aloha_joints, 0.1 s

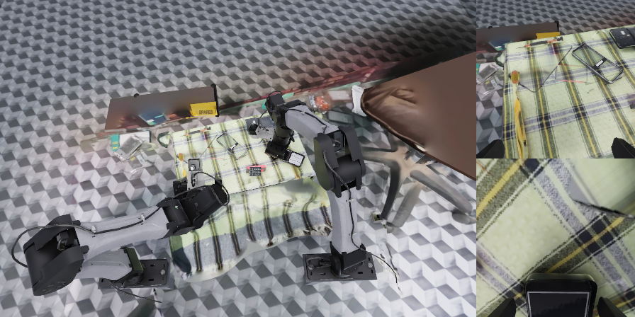R joints 20 127 97 -56 -1 -44, 404 -157 23, 3 5 -100, 89 -45 0, 70. L joints -62 77 39 -16 -47 -46, 255 103 132, 84 0 -55, 0 -100 0, 91. Camera -103 -17 950, 46 0 -89, -3 -100 -2
[-1.081, 1.344, 0.686, -0.287, -0.813, -0.812, 0.99, 0.343, 2.220, 1.686, -0.985, -0.026, -0.769, 0.76]

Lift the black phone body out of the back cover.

[-1.081, 1.344, 0.686, -0.287, -0.813, -0.812, 0.99, 0.343, 2.220, 1.684, -0.985, -0.026, -0.769, 0.76]
